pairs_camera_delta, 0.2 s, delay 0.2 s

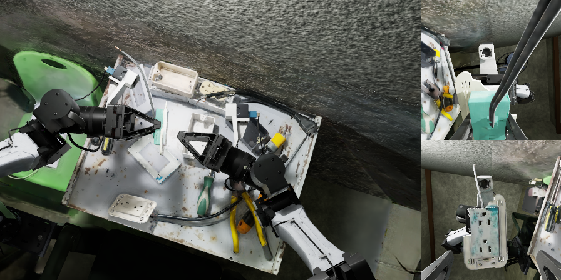R -48 -2 928, -90 -44 8, 4 9 100, 94. L -109 -29 919, 100 8 0, 1 -5 -100, 36. Camera 1121, 0 -23 -97

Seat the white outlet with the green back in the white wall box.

R: position x=-2 y=+4 z=-8 rotation rx=+1.4 ry=-1.0 rz=-1.4 grip=+1 | L: position x=+0 y=+0 z=+0 grip=-36
